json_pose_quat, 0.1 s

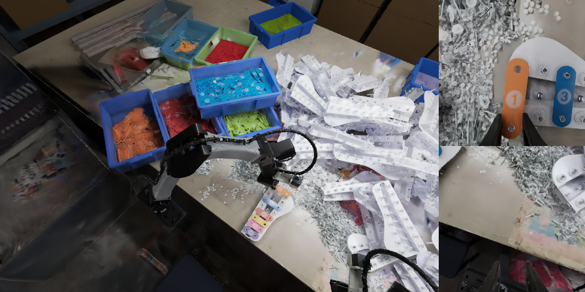R 161 -290 146, 36 16 -92, 40 -91 0, 29. L 339 1 53, 6 -45 -89, -99 -16 2, 24. Camera -8 -3 823, 39 32 -87, 64 -77 0
{"right": {"position": [0.161, -0.290, 0.146], "rotation": [0.044, -0.958, -0.202, -0.197], "gripper": 0.029}, "left": {"position": [0.339, 0.001, 0.053], "rotation": [0.159, 0.741, -0.628, 0.174], "gripper": 0.024}}

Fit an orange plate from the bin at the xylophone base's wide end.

{"right": {"gripper": 0.028}, "left": {"position": [0.337, -0.003, 0.053], "rotation": [0.167, 0.731, -0.637, 0.179], "gripper": 0.020}}
